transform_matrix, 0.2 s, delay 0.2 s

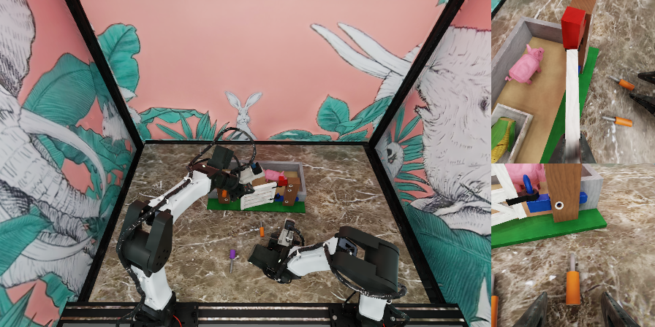R 258 -89 28, 84 -25 -48, -29 -96 0, 54. L 375 39 150, 20 -69 -70, -96 -28 0, 12. Camera -106 61 884, 64 0 -77, 1 -100 1
right matrix: 0.461 -0.288 0.839 0.258 -0.139 -0.958 -0.252 -0.089 0.876 -0.001 -0.482 0.028; gripper: 0.054
left matrix: 0.192 -0.961 0.201 0.375 -0.670 -0.278 -0.688 0.039 0.717 -0.003 -0.697 0.150; gripper: 0.012

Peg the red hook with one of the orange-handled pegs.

right matrix: 0.465 -0.282 0.839 0.268 -0.139 -0.959 -0.246 -0.090 0.874 -0.002 -0.486 0.018; gripper: 0.055
left matrix: 0.192 -0.961 0.201 0.375 -0.670 -0.278 -0.688 0.039 0.717 -0.002 -0.697 0.150; gripper: 0.000
